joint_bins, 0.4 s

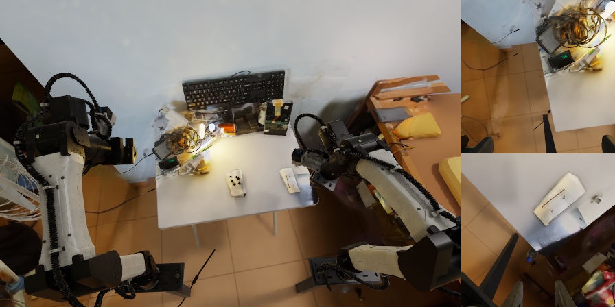R joints 15 76 68 -71 -5 -42, 241 -231 160, 16 14 -98, 83 -55 6, 30. L joints 13 77 98 -84 7 11, 275 355 301, 47 -1 -88, 1 -100 2, 94. Camera -106 37 848, 56 0 -83, -3 -100 -2

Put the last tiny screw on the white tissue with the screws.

127 128 127 128 127 128 82 128 128 128 128 128 128 255
